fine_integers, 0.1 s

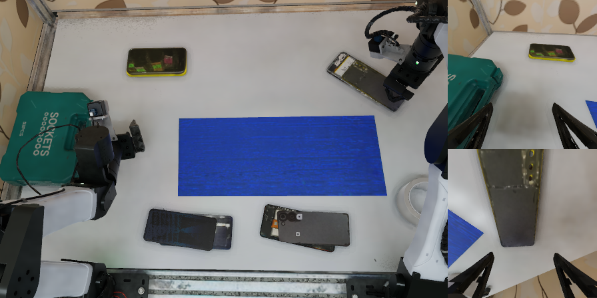R 475 -375 61, 2 -7 -100, 76 -65 6, 95. L 361 313 63, 84 15 -52, 17 -99 -2, 95. Camera -1 -5 847, 36 7 -93, 2 -100 -6
47514,-37548,6077,27876,12900,-118,9460,36050,31319,6304,-26434,-2044,-14881,9460

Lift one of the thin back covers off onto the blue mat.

46350,-37696,4852,28029,13180,-1154,9460,36052,31319,6306,-26433,-2044,-14882,9460
